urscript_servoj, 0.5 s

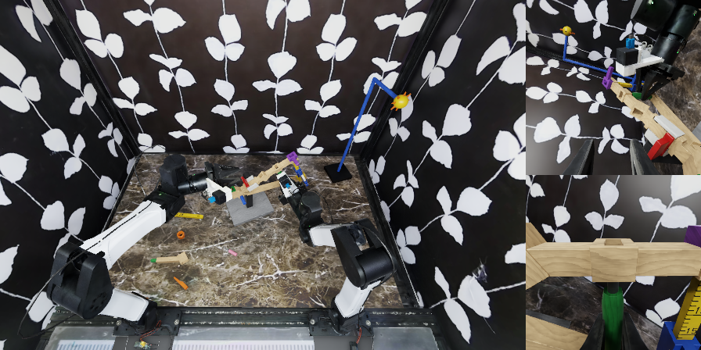R joints 20 99 38 64 -5 -23, 441 -129 202, 91 41 5, 36 -85 39, 15. L joints -22 85 63 13 47 78, 361 33 310, 36 -93 -11, -33 -2 -94, 33. Camera -118 -48 892, 64 -1 -77, 0 -100 1
servoj([0.3488, 1.7255, 0.6597, 1.1237, -0.0795, -0.4011]) # right
rq_move(213) # right
servoj([-0.3776, 1.4867, 1.0964, 0.2356, 0.8264, 1.3655]) # left
rq_move(164) # left

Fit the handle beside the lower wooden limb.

servoj([0.3489, 1.7219, 0.6567, 1.1065, -0.0797, -0.3953]) # right
rq_move(165) # right
